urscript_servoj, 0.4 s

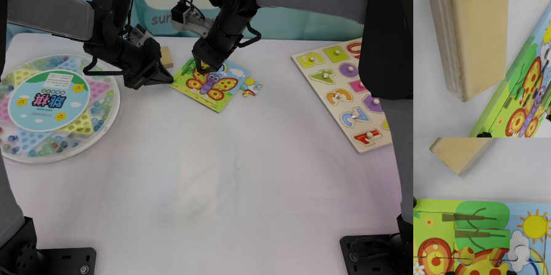R joints 34 133 110 -47 -7 -20, 425 9 40, 20 30 -93, 82 -57 -1, 39. L joints -15 119 73 -19 38 -35, 403 96 17, 14 -66 -73, 14 -72 68, 0. Camera -61 44 533, 50 -5 -86, -5 -100 3
servoj([0.6021, 2.3167, 1.9258, -0.8282, -0.1275, -0.3551]) # right
rq_move(146) # right
servoj([-0.2668, 2.0824, 1.2777, -0.3398, 0.6572, -0.6133]) # left
rq_move(255) # left

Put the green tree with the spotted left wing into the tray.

servoj([0.6147, 2.3336, 1.9169, -0.7878, -0.1154, -0.3238]) # right
rq_move(155) # right
servoj([-0.2670, 2.0834, 1.2768, -0.3533, 0.6354, -0.6254]) # left
